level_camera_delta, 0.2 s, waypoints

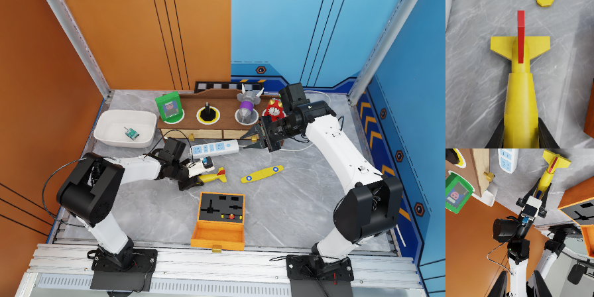R 58 651 438, -80 60 4, 29 46 -84, 27. L -100 886 426, 57 81 15, 23 2 -97, 31. Camera 905, -1 84 54, 100 2 0

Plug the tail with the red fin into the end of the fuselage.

L497514493497500500469
